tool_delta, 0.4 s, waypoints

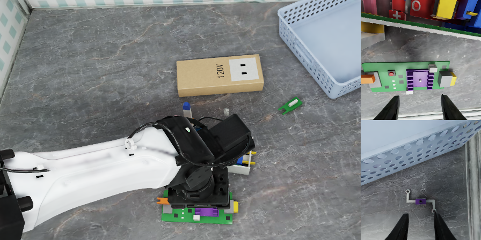R 480 665 400, -2 80 59, 100 0 4, 34. L -13 651 175, 9 100 -2, 99 -9 -4, 55. Camera 713, -8 88 47, 100 9 0

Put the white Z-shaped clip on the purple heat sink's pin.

R500500500500500500501 L502503499498501500500
